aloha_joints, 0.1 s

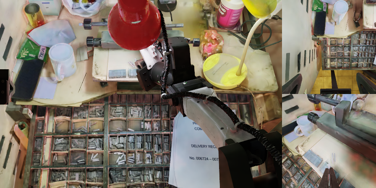R joints 16 93 59 1 -21 -11, 429 -49 176, 66 55 -51, 63 -78 -3, 2. L joints 12 77 98 -85 5 11, 273 271 310, 45 0 -89, 0 -100 0, 94. Camera -36 -48 824, 49 -1 -87, -1 -100 0
[0.208, 1.349, 1.714, -1.476, 0.091, 0.185, 1.00, 0.272, 1.616, 1.027, 0.010, -0.364, -0.198, 0.02]

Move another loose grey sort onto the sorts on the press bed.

[0.208, 1.349, 1.714, -1.476, 0.091, 0.185, 1.00, 0.243, 1.739, 1.112, 0.183, -0.423, -0.258, 0.00]
